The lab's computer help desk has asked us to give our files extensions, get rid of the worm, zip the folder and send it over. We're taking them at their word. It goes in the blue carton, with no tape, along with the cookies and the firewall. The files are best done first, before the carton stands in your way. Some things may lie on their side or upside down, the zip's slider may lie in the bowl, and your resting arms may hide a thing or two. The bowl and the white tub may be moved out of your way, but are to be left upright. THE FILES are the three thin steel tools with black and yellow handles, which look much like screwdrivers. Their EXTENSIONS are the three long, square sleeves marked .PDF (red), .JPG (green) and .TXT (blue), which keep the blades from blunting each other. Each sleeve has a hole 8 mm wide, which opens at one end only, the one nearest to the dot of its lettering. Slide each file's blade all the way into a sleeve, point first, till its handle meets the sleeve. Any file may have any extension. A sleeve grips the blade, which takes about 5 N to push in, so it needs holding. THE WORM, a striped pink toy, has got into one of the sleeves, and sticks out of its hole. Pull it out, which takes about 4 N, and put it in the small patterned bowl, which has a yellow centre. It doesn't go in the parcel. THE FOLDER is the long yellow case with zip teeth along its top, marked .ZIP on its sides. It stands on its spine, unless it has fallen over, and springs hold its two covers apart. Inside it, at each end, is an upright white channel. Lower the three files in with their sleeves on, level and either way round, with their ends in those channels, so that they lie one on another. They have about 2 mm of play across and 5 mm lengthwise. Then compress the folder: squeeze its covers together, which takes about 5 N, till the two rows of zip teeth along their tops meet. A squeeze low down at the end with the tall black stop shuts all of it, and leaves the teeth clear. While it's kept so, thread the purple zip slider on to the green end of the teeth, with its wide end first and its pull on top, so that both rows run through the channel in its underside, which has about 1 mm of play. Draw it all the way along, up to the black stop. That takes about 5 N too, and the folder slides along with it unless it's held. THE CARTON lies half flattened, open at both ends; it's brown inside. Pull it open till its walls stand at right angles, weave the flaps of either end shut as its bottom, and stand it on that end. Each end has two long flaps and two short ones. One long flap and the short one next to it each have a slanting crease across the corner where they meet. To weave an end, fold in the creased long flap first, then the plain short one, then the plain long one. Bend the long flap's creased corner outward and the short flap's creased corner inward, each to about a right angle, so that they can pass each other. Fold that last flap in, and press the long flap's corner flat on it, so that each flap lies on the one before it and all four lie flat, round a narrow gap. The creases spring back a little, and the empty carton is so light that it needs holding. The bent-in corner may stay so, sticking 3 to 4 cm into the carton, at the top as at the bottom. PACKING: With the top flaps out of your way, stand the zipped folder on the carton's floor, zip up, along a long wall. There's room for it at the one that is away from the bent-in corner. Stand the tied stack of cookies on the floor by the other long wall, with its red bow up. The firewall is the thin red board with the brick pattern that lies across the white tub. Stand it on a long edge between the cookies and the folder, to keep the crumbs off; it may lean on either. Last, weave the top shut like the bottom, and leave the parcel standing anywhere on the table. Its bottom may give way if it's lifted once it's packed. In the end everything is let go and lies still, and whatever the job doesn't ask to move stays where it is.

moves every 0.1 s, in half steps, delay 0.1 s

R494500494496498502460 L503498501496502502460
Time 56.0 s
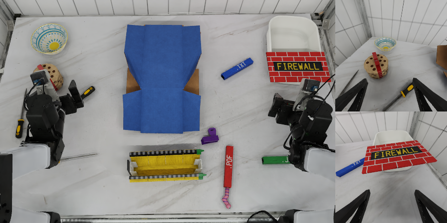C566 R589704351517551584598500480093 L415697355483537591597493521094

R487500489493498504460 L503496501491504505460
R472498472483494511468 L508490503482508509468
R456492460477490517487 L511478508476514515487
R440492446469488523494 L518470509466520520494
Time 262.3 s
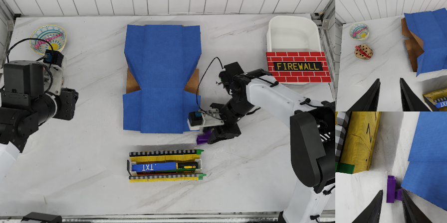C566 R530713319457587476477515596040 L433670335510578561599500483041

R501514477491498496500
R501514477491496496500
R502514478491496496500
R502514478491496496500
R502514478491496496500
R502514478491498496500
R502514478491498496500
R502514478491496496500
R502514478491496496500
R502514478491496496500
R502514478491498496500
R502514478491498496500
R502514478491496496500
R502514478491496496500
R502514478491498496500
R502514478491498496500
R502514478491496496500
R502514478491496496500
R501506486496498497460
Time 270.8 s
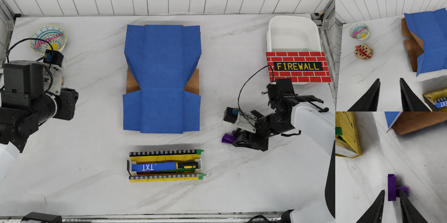C566 R549713316450586500524514596033 L433670335510578561599500483041

R495498498
R493498499
R493498499
R493498499
R493498499
R493498499
R493498499
R493498499
R493498499
R493498499
R493498499
R493498499
R493498499
R495498498
hold
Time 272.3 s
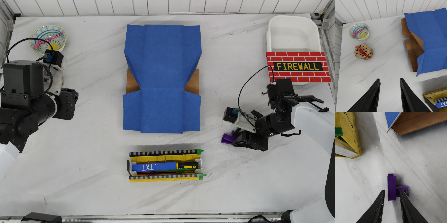C566 R549713316449586500524515596033 L433670335510578561599500483041

hold
hold
R498484501500500500540
R500472500500500500540
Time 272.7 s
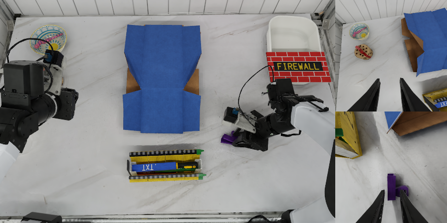C566 R548712316448586499524515596043 L433670335510578561599500483041

R500438504499504498521
R499406512500508496500
R499396516483530489500
R500402509463550481500
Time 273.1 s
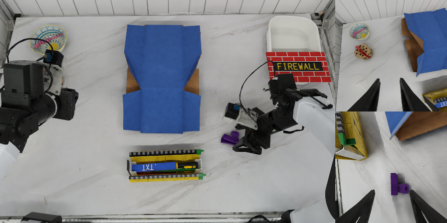C566 R548705316449586497527519594073 L433670335510578561599500483041

R500432500448564475500
R503456492439572471500
R504480491437578466500
R506492494437582463500
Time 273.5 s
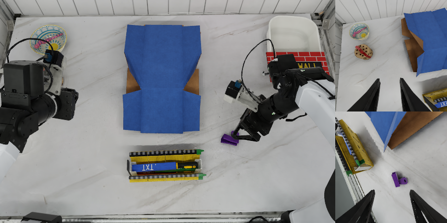C566 R546694319456589490554535577073 L433670335510578561599500483041

R506492499442586458500
R506492503446588454500
R506500506451590451500
R506510506454592447500
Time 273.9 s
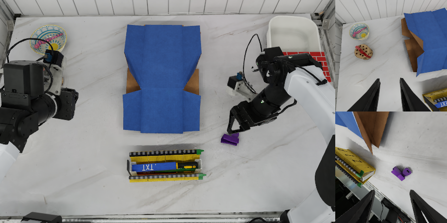C566 R545693320466591478581541543073 L433670335510578561599500483041

R509524504461586448500
R509532509468580449500
R507524510479562459500
R507514512488546468500
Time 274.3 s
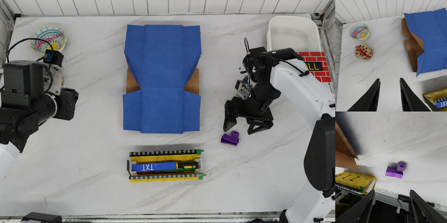C566 R544699321478591466598521493073 L433670335510578561599500483041

R505502513498528479500
R504494512504516486500
R503492510506506490500
R501492511506502494500
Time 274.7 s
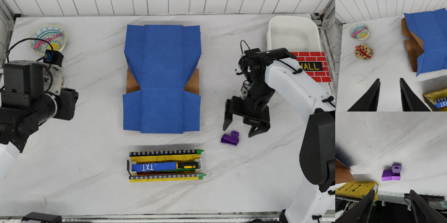C566 R544701322481591463597511478073 L433670335510578561599500483041

R501492511506500494500
R501492511507500496500
R501490511507500496500
R501492511507498496500
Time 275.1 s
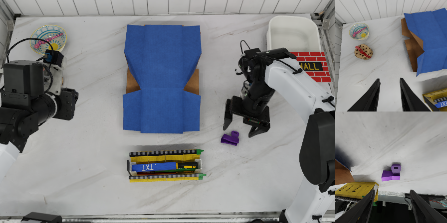C566 R544701322482591464597510476073 L433670335510578561599500483041

R501492511507498496500
R501492511507498496500
R501492511507498496500
R501492511507498496500
R500492509507498496500
R499494507505500497500
R500494504
R500494504
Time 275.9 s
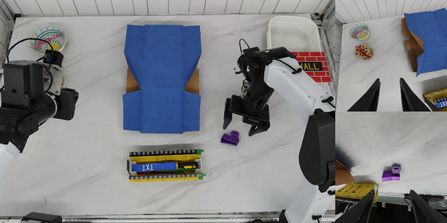C566 R544701323483592465597509477073 L433670335510578561599500483041

R500494504
R500494504
R500494504
R500494504
R499494503
R499494503
R499494503
R499494503
R495508498
R490522494
R487538489
R488546486
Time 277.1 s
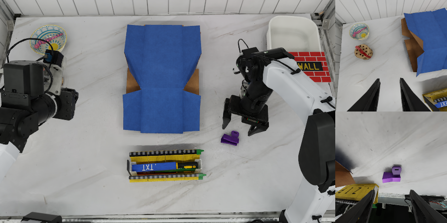C566 R543702323484592465597508477073 L433670335510578561599500483041

R489534492
R490530498
R492528497
R494526492
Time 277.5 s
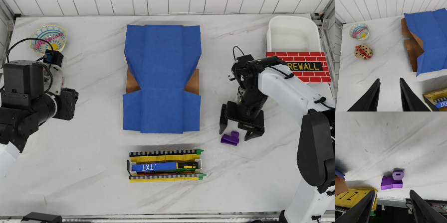C566 R542707321484593466597508477073 L433670335510578561599500483041

R494524492
R492524493
R494524492
R494522492
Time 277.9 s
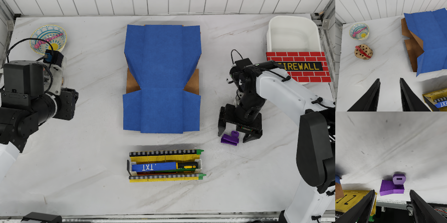C566 R542710321484593466597508477073 L433670335510578561599500483041

R494522492
R494524492
R494520489
R497516490
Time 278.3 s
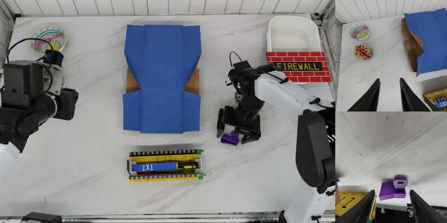C566 R541712320484593467597508477073 L433670335510578561599500483041

R496512493
R498512492
R498512492
R498512492
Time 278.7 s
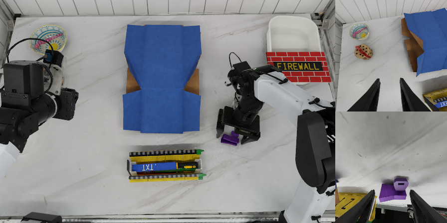C566 R541712320484593468597509477073 L433670335510578561599500483041

R497512490
R497512490
R499512489
R499512489
R499512489
R499510489
R499510489
R498508492
R497508495
R497508495
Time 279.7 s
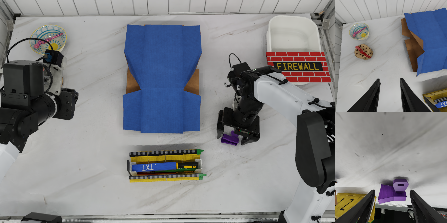C566 R541713320484593467597508477073 L433670335510578561599500483041

R497508495
R497506495
R497506495
R497506495
R497506495
R497506495
R499506494
R500506496
R499504498
hold
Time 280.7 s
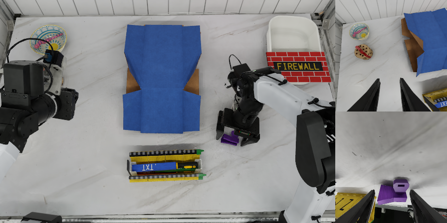C566 R541713319483593467597509477073 L433670335510578561599500483041

hold
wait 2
R500500500500500500460
R500500500500500500460
R500500500500500500460
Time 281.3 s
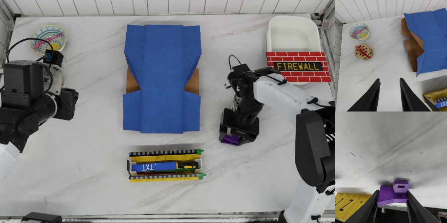C566 R541714319483593466597509477051 L433670335510578561599500483041

R500500500500500500460
R500500500500500500460
R500500500500500500460
hold
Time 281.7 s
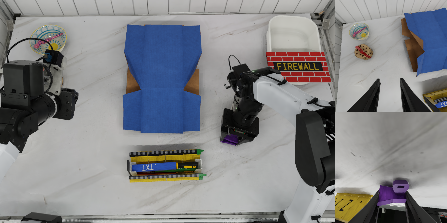C566 R541714319483593466597509477047 L433670335510578561599500483041

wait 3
R500484500
R500466500
R501454502511498494490
R501444506521494489490
R504450512543486475490
R511462517562480463490
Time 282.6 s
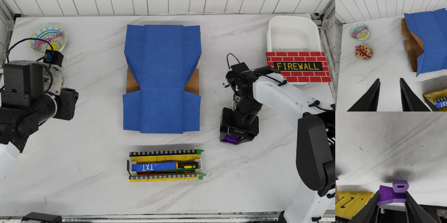C566 R540710319486594470598508479047 L433670335510578561599500483041

R517478523578482454490
R520488537591486454490
R523486556603494459490
R520480568613500465490
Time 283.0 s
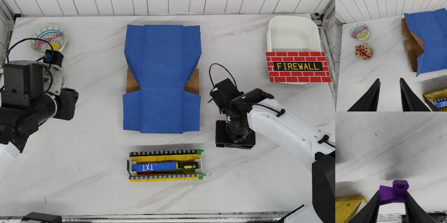C566 R540710315505600494600495494047 L433670335510578561599500483041

R514470578618508476490
R508460584622512483490
R504452584620520495490
R503448578616524505490
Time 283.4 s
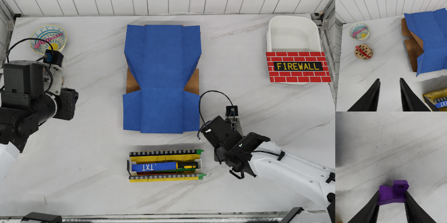C566 R543715317520587545598480494047 L433670335510578561599500483041

R502448567603526511490
R500446556592526515490
R498450551574522515490
R498454544560520516490
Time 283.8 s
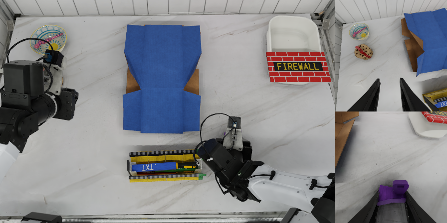C566 R544716323524563574597484483047 L433670335510578561599500483041

R497464538544516515490
R495476530534512514490
R496484522528510510490
R499488519523510508490
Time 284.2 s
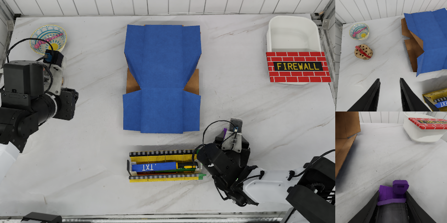C566 R543716327525552582597490477047 L433670335510578561599500483041

R500492513516508505490
R503496510512506505490
R503496505508504503490
R505494504508502503490
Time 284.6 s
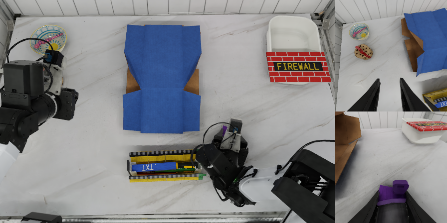C566 R542716329526548584596494474047 L433670335510578561599500483041

R505494502505502502490
R505494502
R505494502
R504494503
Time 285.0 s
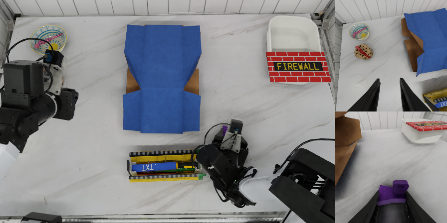C566 R542716329525547585596495474047 L433670335510578561599500483041

R504494503
R504494503
R505494502
R504494503
R504494503
R504494503
R504494503
R504494503504502498528
R504494503504502498528
R504494503504502498525
R504492503
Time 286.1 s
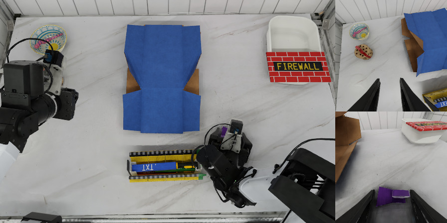C566 R543716329525547585596495474074 L433670335510578561599500483041

R502492504
R502492504
R502492504
R502492504
R502492504
R502492504
R502492504
R502494504
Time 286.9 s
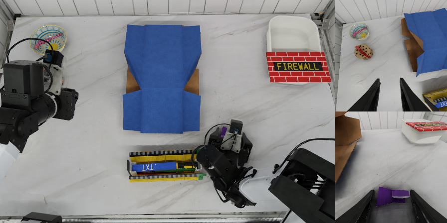C566 R543716329525547585596494474074 L433670335510578561599500483041

R502494504
R501494502
R501496502
R501496502
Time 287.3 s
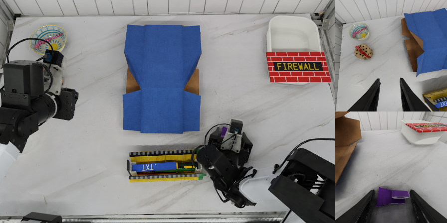C566 R543716329526546585596494474074 L433670335510578561599500483041

R501496502
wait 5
R498494496 L506508490497512499540
R498490492 L511516483494524501540
R494480480 L528536458485552501531
R491472471 L537558437477574503512
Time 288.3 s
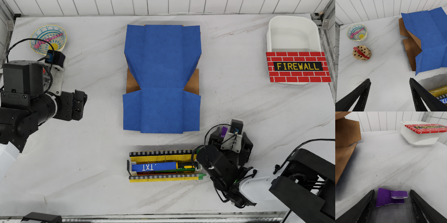C566 R543715329526545585596494473074 L434670334514578560597500477084

R493464456496500500500 L547574418477590499506
R498460449492500497500 L556580409477598492500
R506472460467488481500 L562582404483604482500
R516488475443474465500 L568580403489608474500
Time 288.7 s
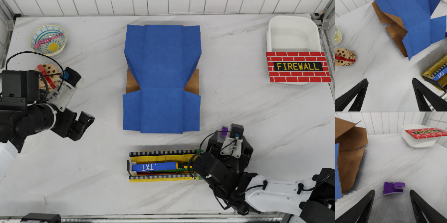C566 R540708323523546586597497476074 L438679327534583543582497442092

R523508483420460452500 L571578399500604462500
R525522482406450446500 L575572397512598451500
R521530475401438450500 L573564398523586440500
R518532470402430459500 L573552407533576435500
